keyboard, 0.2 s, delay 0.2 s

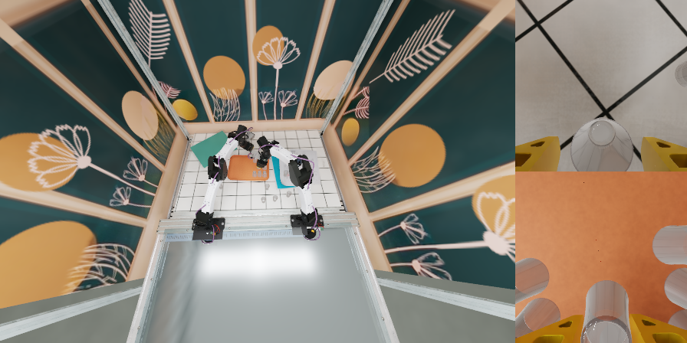R -5 877 560, -37 93 8, 22 1 97, 24. L -87 889 734, 32 85 42, 80 0 -60, 47. Camera 946, -2 87 49, 100 2 0

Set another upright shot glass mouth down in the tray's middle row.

R> f1 x14 L> f1 x1
